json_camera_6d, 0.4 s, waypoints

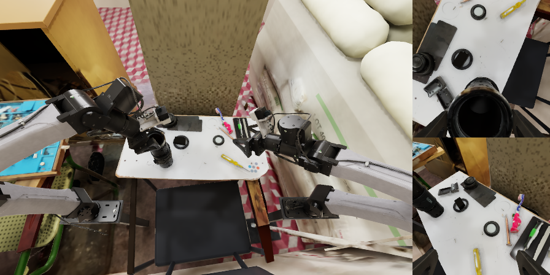R 135 -11 630, -70 -24 68, 68 -50 53, 91. L -176 3 592, 41 30 86, 39 80 -46, 73. Camera 727, 2 -49 -87
{"right": {"position": [0.135, -0.011, 0.630], "rotation": [-0.214, -0.829, -0.516, 0.685, -0.504, 0.526], "gripper": 0.091}, "left": {"position": [-0.176, 0.003, 0.592], "rotation": [0.825, -0.525, -0.210, 0.391, 0.797, -0.460], "gripper": 0.073}}

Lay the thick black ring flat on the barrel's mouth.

{"right": {"position": [0.135, -0.011, 0.631], "rotation": [-0.214, -0.829, -0.516, 0.685, -0.504, 0.526], "gripper": 0.092}, "left": {"position": [-0.176, 0.002, 0.591], "rotation": [0.822, -0.526, -0.216, 0.391, 0.799, -0.458], "gripper": 0.084}}
